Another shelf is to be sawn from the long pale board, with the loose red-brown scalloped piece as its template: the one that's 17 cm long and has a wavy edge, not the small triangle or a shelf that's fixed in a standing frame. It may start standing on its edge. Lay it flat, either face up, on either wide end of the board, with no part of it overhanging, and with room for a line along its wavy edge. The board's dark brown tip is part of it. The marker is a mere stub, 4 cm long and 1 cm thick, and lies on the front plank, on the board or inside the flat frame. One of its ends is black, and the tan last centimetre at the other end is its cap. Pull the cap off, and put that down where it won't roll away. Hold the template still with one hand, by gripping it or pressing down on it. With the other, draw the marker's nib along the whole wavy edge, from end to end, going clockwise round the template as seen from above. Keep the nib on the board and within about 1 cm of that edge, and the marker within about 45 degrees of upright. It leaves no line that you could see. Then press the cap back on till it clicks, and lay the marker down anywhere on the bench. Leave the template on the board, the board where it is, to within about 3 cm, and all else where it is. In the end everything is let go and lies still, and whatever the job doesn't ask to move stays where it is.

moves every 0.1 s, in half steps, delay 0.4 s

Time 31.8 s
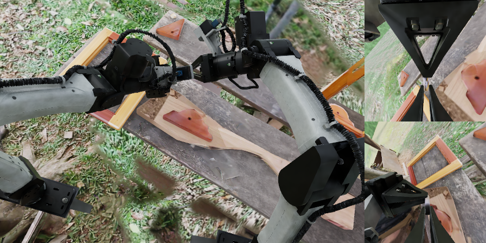C565 R525630346428567520565553554008 L519636348572545553526554420010

R475512497496492503492 L510482498503504495492
R476522495494494501492 L518474500504506491492
R478528494492494502492 L522472499506506491492
R478532492492494500492 L523470501506508489492
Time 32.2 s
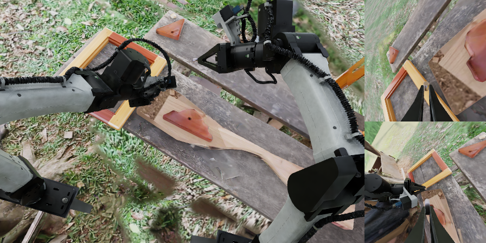C565 R532618348428563530567550556008 L504655347549569553524547415010

R478532492492494500492 L525468503506508489492
R480530494492494500492 L525468503506508489492
R487530497492496500492 L523470503506506489492
R494530501492498500492 L521470504508506488492
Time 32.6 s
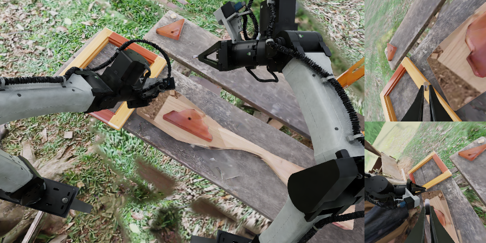C565 R531617348428562530566549556008 L503656347548571552524547415010

R498530502492500500492 L520470506508504490492
R500528502494500499492 L515474505507504493492
R500518500 L509480504505502495492
R500506500 L504486501
